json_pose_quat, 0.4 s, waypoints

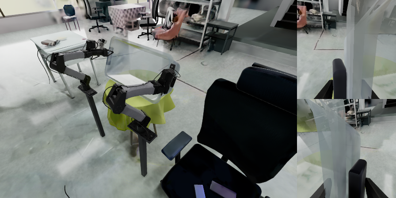R 322 -321 273, 88 44 -19, 40 -89 -20, 55. L 323 341 269, 95 -23 -20, -21 -97 11, 45. Camera -433 -795 820, 57 50 -65, 66 -75 0
{"right": {"position": [0.322, -0.321, 0.273], "rotation": [0.209, -0.767, -0.098, -0.599], "gripper": 0.055}, "left": {"position": [0.323, 0.341, 0.269], "rotation": [0.111, 0.772, -0.048, 0.624], "gripper": 0.045}}

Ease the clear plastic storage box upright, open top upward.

{"right": {"position": [0.322, -0.306, 0.321], "rotation": [0.229, -0.823, -0.088, -0.513], "gripper": 0.020}, "left": {"position": [0.321, 0.353, 0.324], "rotation": [0.110, 0.832, -0.041, 0.542], "gripper": 0.020}}
